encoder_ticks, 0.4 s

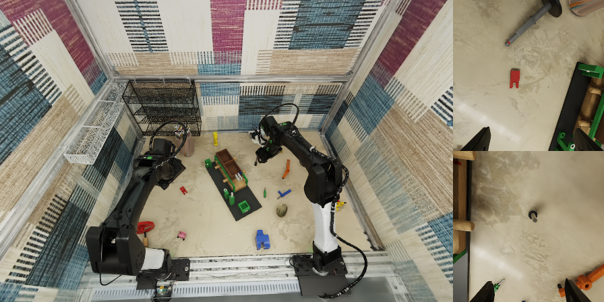R joints 20 124 117 -70 -2 -16, 446 -141 133, 19 11 -98, 58 -82 2, 63. L joints -6 80 72 -58 0 -50, 324 274 187, 39 -4 -92, 64 -70 30, 75. Camera -111 61 889, 62 -2 -78, -3 -100 0
2272,3458,3379,1256,2021,1869,63,1982,2958,2865,1391,2051,1475,75

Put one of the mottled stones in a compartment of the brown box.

2186,3402,3287,1298,1979,1734,63,1982,2958,2865,1391,2051,1475,75
